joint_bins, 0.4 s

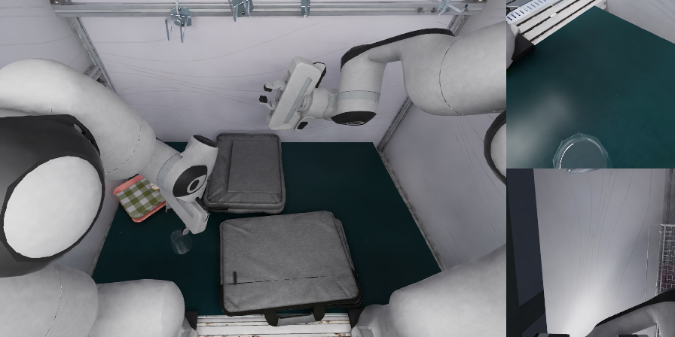R joints 6 3 7 -128 104 80 2, 457 19 470, -19 93 30, 0 31 -95, 24. L joints 5 -6 -18 -159 20 124 -115, 286 289 139, -36 40 -84, 74 67 0, 78. Camera -60 59 792, 65 -1 -76, -1 -100 0

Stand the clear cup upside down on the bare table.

128 128 128 128 128 128 128 77 128 128 128 128 128 128 128 254
